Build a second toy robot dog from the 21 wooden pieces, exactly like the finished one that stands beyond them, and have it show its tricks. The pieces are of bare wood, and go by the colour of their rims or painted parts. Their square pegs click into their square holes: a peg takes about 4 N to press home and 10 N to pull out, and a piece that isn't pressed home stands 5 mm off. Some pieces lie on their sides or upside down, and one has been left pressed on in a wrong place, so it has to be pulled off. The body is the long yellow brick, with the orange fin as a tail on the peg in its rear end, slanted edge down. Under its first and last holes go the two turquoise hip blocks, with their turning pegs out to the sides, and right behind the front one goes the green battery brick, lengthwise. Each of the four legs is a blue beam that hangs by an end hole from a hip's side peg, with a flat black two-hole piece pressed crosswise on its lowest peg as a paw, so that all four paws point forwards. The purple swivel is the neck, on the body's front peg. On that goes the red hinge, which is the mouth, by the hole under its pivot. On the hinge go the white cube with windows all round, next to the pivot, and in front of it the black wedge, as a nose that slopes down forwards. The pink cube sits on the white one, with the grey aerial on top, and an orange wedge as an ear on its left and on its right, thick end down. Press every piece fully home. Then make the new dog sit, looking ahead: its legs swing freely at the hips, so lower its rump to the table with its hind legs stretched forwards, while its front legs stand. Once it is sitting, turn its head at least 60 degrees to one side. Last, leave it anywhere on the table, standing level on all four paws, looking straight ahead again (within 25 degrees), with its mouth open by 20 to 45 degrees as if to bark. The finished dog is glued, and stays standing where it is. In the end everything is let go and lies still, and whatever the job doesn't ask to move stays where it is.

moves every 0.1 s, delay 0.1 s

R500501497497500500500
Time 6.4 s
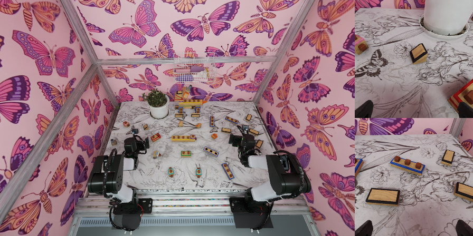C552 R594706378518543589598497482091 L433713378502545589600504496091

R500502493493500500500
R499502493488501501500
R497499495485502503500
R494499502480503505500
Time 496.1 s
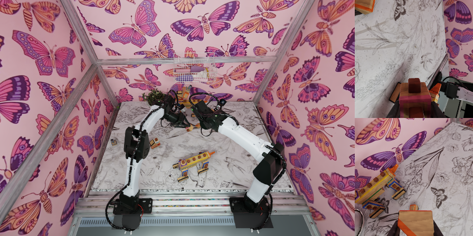C552 R542660382530557576575535444031 L513689381581557484550420468031

R444510472516496515490 L503497499
R445518475515497515490 L501497501
R450526478514497515490 L499497501
R453530481514498514490 L499496501
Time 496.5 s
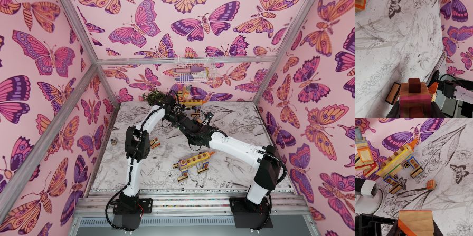C552 R523669371517553583576547455031 L514688380582555483548418468031

R459536485511498511490 L499498500
R463538488509497508490
R478526499507498505490
R491513508506500502490
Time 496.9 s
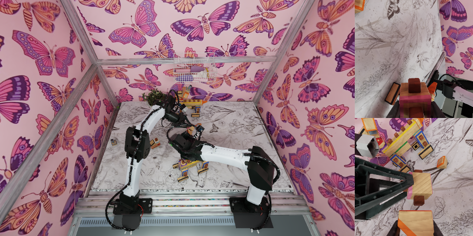C552 R511684364507549587575555462031 L514688380582555483548418468031

R500500513505502502490
R504497513504502500490
R505498509502502498490
R503500505502501498490
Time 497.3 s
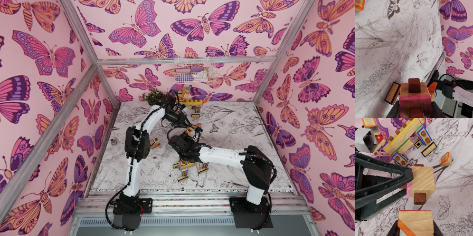C552 R511686366506547588573558464031 L514688380582555482548418468031

R500499502
hold
hold
hold
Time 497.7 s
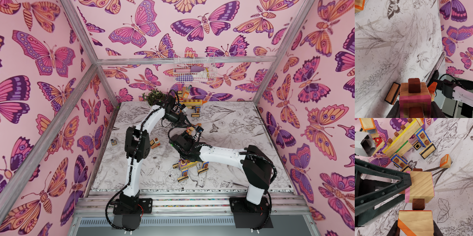C552 R511686367507547588573558463031 L514688380582555482548418468031

R501501501502500499490
R502503500503500501490
R503503500
R502500500503501502490
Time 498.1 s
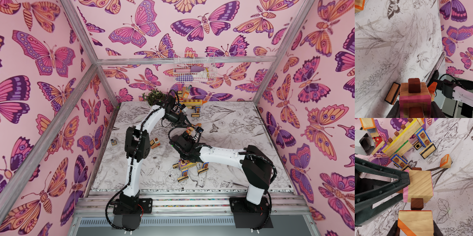C552 R511687367507546588573558464031 L514688380582555482548418468031

R500494501503501503490
R500493501502501502490
R501494501
R501494500
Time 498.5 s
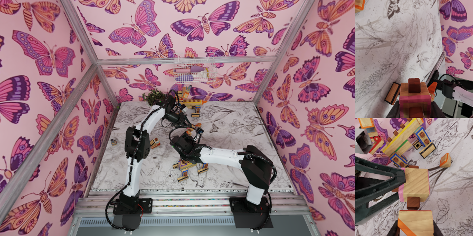C552 R512689367506545589573559465031 L514688380582555482548418468031

R501494500
R500495500
R500495500
R500495500
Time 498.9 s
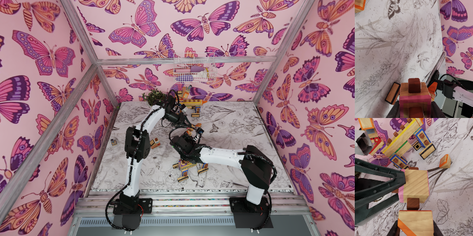C552 R512688367507545589573559465031 L514688380582555483548419468031

R500496500
R499496500
R499496500
R499496500
R499496500
R499496500
R499496500
R499497500
hold
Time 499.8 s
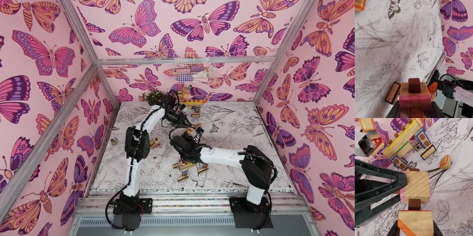C552 R512688367507545589573559465031 L514688380582555483548419468031

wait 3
R498500498501499504490
R496500496502498507490
R496501496502498507490
R497505496501498504490
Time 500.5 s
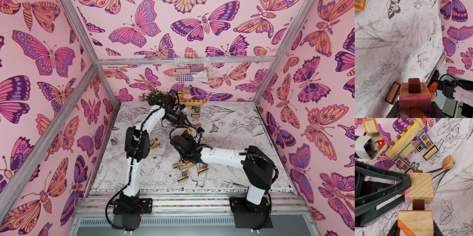C552 R511686367505543590570562466031 L514688380582555483548419468031

R498508498
R499509498
R500510498
R500511498
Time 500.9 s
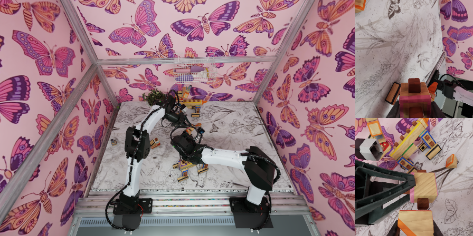C552 R511685367504542591569565467031 L514688380582555483548419468031

R500509498
R498506499
R498504499
R498503499
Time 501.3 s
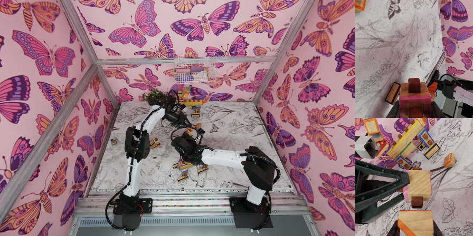C552 R511687366503542591569565467031 L514688380582555483548419468031

R499503499
R499502500
hold
hold
